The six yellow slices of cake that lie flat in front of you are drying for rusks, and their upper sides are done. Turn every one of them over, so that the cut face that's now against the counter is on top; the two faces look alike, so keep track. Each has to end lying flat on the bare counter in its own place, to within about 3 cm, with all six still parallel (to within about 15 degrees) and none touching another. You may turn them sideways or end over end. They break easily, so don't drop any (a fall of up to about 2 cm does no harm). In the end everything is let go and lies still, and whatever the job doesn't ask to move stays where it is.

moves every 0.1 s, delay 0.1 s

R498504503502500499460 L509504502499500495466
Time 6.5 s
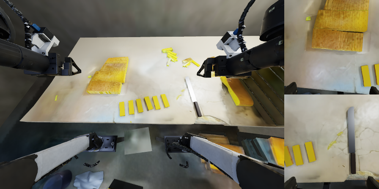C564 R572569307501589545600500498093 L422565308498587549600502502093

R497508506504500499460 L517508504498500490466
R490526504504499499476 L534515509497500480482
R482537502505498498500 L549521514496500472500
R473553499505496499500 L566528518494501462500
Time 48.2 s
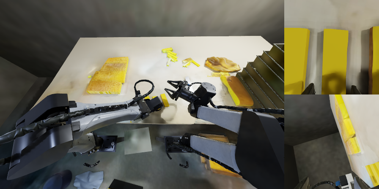C564 R537605318422512562494596473060 L495637291490591540597501522048

L501496498
L501496499
L501498500
hold
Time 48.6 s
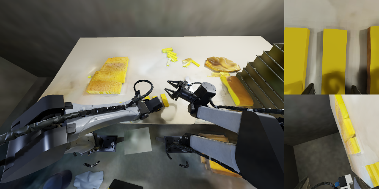C564 R537605318422512562494596473060 L496636290492591540598499522048

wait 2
L500510503499501501500
L500519507
L499523508498501502500
L498525507498502503500
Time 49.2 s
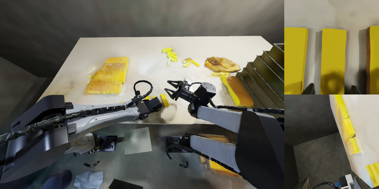C564 R537605318422512562494596473060 L496638291493591541598498522048

L498517506498501502500
L499509505499500500500
L500506503
L498506502
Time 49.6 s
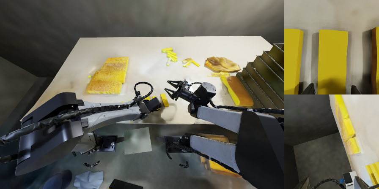C564 R537605318422512562494596473060 L496641292492591541598499521048

L497506501
L497506501
L497505501
L498505501
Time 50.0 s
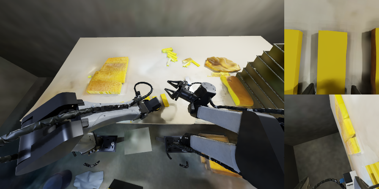C564 R537605318422512562494596473060 L496641292493591541598498522048

L499505500
L500504499
L501502499
hold
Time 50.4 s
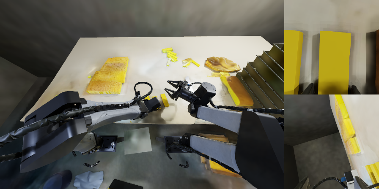C564 R537605318422512562494596473060 L495643293491591540598500522048

hold
hold
L501499501500500500473
L500499501500500500473
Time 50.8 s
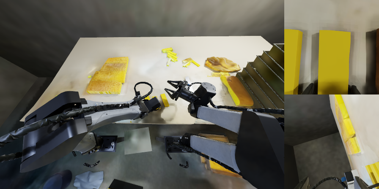C564 R537605318422512562494596473060 L495643292492591540598500521042

L500499501500500500484
L500499501501500500493
L501499500501500500493
L501499500501500500493
L497483500499500501490
L494468499498500503490
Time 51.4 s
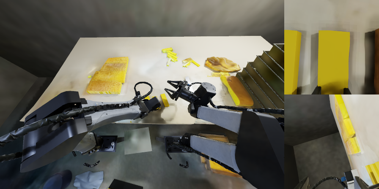C564 R537605318422512562494596473060 L495643293492591540598499521028

L499455504497501495504
L505446508497501486500
R495500502501499500500 L511443517499501469490
R491501504 L518444524501502457490
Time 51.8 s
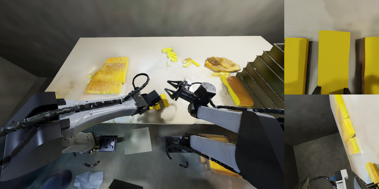C564 R537605318422512562494596473060 L495632295498593537597493522028

R480501506502497500500 L518445527502503444504
R469503508501495501500 L520446528503504436500
R457505508500492501500 L521447527503505431490
R451505508500490501500 L524443527505505427490
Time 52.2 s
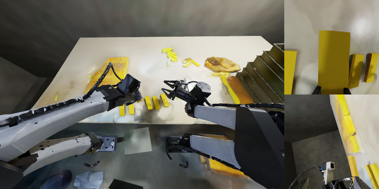C564 R532605318420512559495597475060 L493620303533586539584455529028

R449503510501489501500 L523447522506506429504
R450502511502489502500 L521448517508506431500
R459501513501490502500 L519451511509506440490
R467500514501491501500 L516455508509506448490
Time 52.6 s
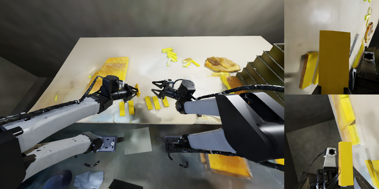C564 R513609318412512546500596473060 L494616312576550542536414536028

R468498517501496501500 L510461507510504460504
R464500519 L505467506510502470500
R464505516 L504466502511502479490
R468505516498501502500 L505464500512503486490
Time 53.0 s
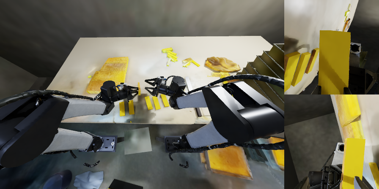C564 R502609322409511539501597475060 L495617315586525544507408538028

R479504512498500501500 L505467498511503490490
R486503507498498501500 L503475497509503493504
R492502504 L503481496507503495500
R494503502 L503483495506503495490
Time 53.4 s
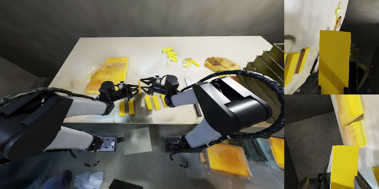C564 R497609324408511539501597475060 L496612316587517545501406533028

R495504502 L503485495506503496490
R495504502 L502487496505503497490
R495505502 L502489497505502498504
R495505502 L501493499503501499500
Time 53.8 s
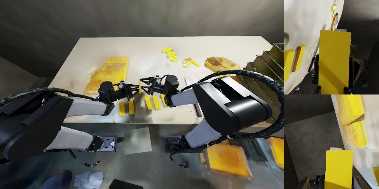C564 R496609324408511539501597475060 L496609315589513544499405530028

R495504501 L500496500502500500490
R496501501
hold
L499502501499499501504
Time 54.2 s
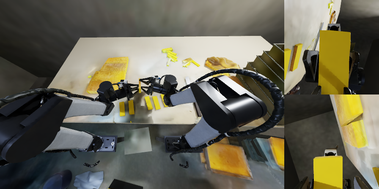C564 R495610325408511538501596473060 L497608315590510543498404528028

L499503501
L499503501499499501490
L499504501
L499504501
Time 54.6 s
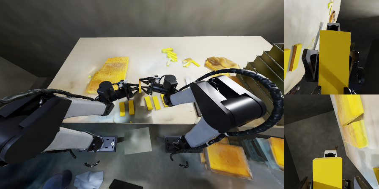C564 R495610325408511538501596473060 L497607315590510543498404527028

L499503501499499501504
L499502501
L500502501500499500490
hold
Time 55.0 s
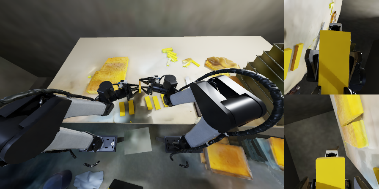C564 R495610325408511537501596473060 L497608315590511543498404529028

hold
L500499500501500500504
hold
L501499500501500500490
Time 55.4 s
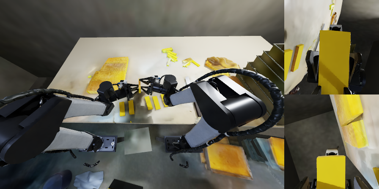C564 R495610325408512537501596473060 L496608315589512544498404529028

R500500499500500499461
R500500499500500499461 L500499500501500500504
R501500500500500500479
R501499500501501500494 L500498501501500499490
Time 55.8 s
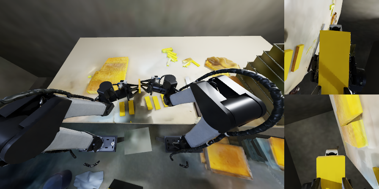C564 R495611325408512537501596472028 L496608315589512544499404529028

R501499500501500500494
R501499500501500500494 L501498501500500499504
R501499500501500500504 L501498500500500499533
L500498501500500499532
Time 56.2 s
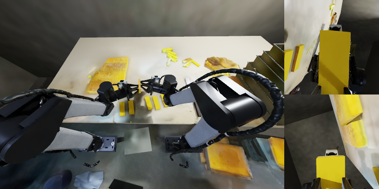C564 R495611325408512537501596472028 L496608315589512544498404528033

L489498496500499500520
L478500492498497500500
R501507496500499493500 L454504492496493501500
R502515492500498485500 L436505494496490502500
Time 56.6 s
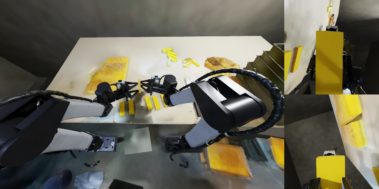C564 R495611325408513537502596472028 L492607314587510547497404526058

R503520484503495472500 L430507500496488502500
R504520479507492461500 L434509501495489502500
R504522473511488449500 L455509500495494501500
R507531468513486440500 L471507497496497499500
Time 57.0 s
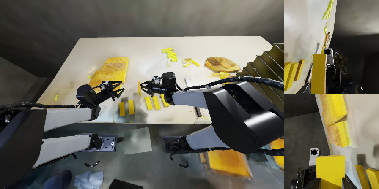C564 R496614322411529535522595476028 L470606317578510562493403524058

R511542463512486434500 L490506494496501499500
R516548462512487431500 L498506492497503499500
R520551466512488431500 L501505494497503499500
R522547472514489432500 L501506494497502500500
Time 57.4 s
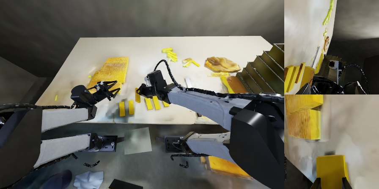C564 R492620313433568531571571498028 L463606318575510566491403524058

R521545480514491441500 L501506495497502500500
R520545485513493448500 L501506495496502500500
R520538492510496462500 L500506496496501500500
R516528498508499473500 L500505497497501500500
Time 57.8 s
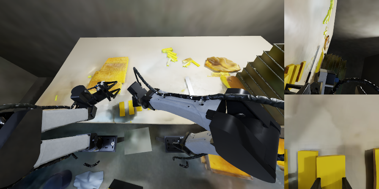C564 R492636301478591535596515521028 L463606317576510565492404525058

R508514506507502487500 L500503498
R501506510506504496500
R498500510505504500500
R498499508504503500500
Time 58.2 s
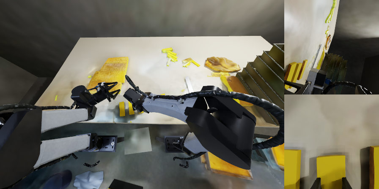C564 R494642301490592539597501523028 L463608316576511564492404527058

R500500505502503499500
R502501503502503498500
R502501503501503498500
R502501503501503498500
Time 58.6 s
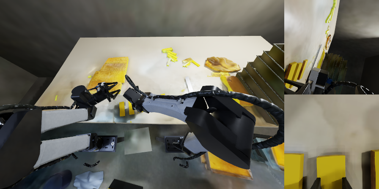C564 R493642302489591541597501523028 L463608316576512564492404527058

R501501502
hold
hold
R502501499
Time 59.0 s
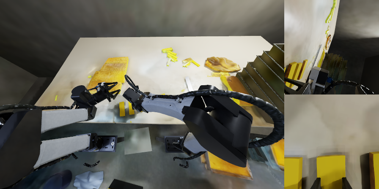C564 R493642303491590542598500521028 L463608316576512564492404527058

R502501499
hold
hold
hold
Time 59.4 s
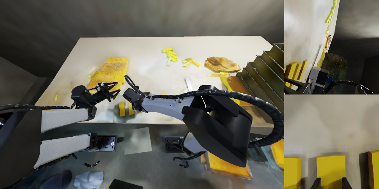C564 R494642303492590542598499520028 L463608316576512564492404527058

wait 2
R500503500
R501506500
R501505500
R500504500
R498502503501500502514
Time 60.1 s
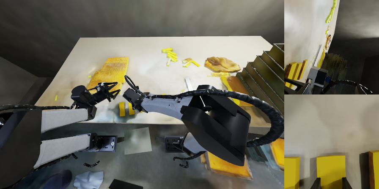C564 R494643303492591542598499520028 L463608316576512564492404527058

R495500505502500504511
R496496505502500504520
R498493503502500503512
R503485499500500500507
